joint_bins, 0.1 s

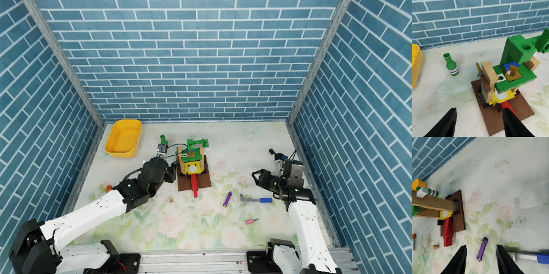R joints -9 54 40 -32 -30 19, 279 -265 169, 66 40 -64, -6 -82 -56, 36. L joints -44 72 50 -10 -27 -16, 323 97 215, 85 -20 -48, -23 -97 0, 55. Camera -126 -45 914, 64 -1 -77, -2 -100 0

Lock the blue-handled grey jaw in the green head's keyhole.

128 129 129 124 131 136 103 136 122 124 129 143 136 155
